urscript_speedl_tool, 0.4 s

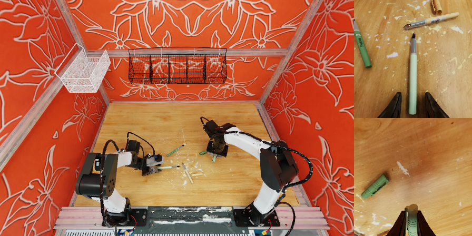R 202 821 420, 3 100 7, 94 -1 -34, 16. L -107 863 367, 75 65 8, 9 1 -100, 33. Camera 877, -1 77 64, 100 1 0

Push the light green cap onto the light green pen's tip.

speedl(in_tool([0.000, 0.000, 0.000, 0.00, 0.00, 0.00]), a=5) # right
rq_move(255) # right
speedl(in_tool([0.000, 0.001, -0.001, -0.01, 0.01, 0.01]), a=5) # left
rq_move(255) # left
